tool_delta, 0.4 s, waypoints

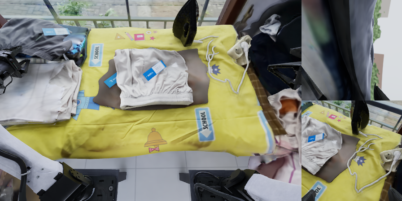R 345 311 255, -47 54 70, 84 2 54, 92. L -532 484 431, 16 28 95, 4 -96 27, 53. Camera 562, -1 91 41, 100 1 0

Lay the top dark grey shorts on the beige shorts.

R500500500500500500501 L475541474502499498459
